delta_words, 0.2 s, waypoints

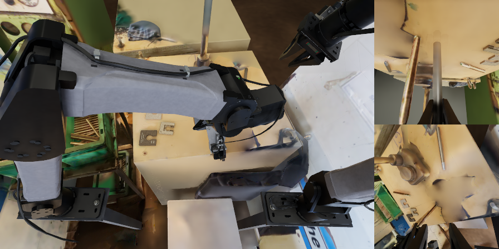R 259 316 391, -35 90 27, 81 44 -39, 29. L 61 421 308, -9 74 67, -98 4 -17, 13. Camera 535, 1 85 53, 100 -1 0

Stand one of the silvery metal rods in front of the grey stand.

R tipaway 0 open 1 L left 5 up 1 away 5 tipaway 3 cw 1 tipleft 3 close 13
